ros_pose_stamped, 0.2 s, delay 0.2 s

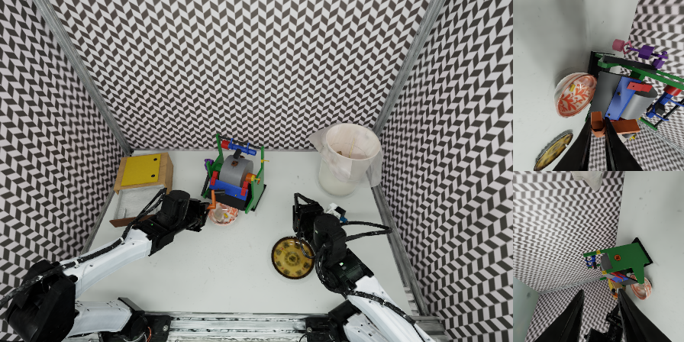R 295 -177 249, 93 30 -23, -25 4 -97, 45. L 343 119 140, 71 -36 -60, 64 -1 76, 18. Camera -103 -68 887, 63 2 -78, 1 -100 -1
right_pose: {position: {x: 0.2955, y: -0.1767, z: 0.2494}, orientation: {x: -0.607, y: 0.498, z: -0.337, w: 0.519}}
right_gripper: {position: 0.0449}
left_pose: {position: {x: 0.3432, y: 0.1193, z: 0.1401}, orientation: {x: 0.690, y: 0.571, z: 0.175, w: 0.409}}
left_gripper: {position: 0.0181}

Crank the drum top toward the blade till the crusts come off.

right_pose: {position: {x: 0.2955, y: -0.1767, z: 0.2495}, orientation: {x: -0.607, y: 0.498, z: -0.337, w: 0.519}}
left_pose: {position: {x: 0.3547, y: 0.0637, z: 0.1694}, orientation: {x: 0.643, y: 0.525, z: 0.258, w: 0.495}}
left_gripper: {position: 0.0004}
